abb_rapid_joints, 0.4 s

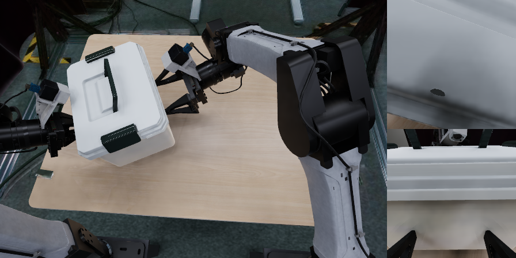R joints 25 136 106 -55 -75 -84, 352 114 126, -39 89 -26, 92 39 -3, 86. L joints 42 102 57 -65 58 96, 271 280 111, 44 -75 -50, -76 -60 25, 0. Camera 45 6 584, 44 6 -90, 7 -100 -4
T_ROB_R: MoveAbsJ [25.2,136.5,105.9,-54.6,-74.7,-83.5], vmax, fine, tool0;
T_ROB_R: g_MoveTo 86.1;
T_ROB_L: MoveAbsJ [42.0,101.5,57.2,-65.4,58.5,96.0], vmax, fine, tool0;
T_ROB_L: g_MoveTo 0.0;

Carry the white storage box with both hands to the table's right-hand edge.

T_ROB_R: MoveAbsJ [20.8,126.9,93.1,-53.9,-74.3,-89.0], vmax, fine, tool0;
T_ROB_R: g_MoveTo 85.5;
T_ROB_L: MoveAbsJ [28.4,103.2,57.9,-63.4,69.3,92.1], vmax, fine, tool0;
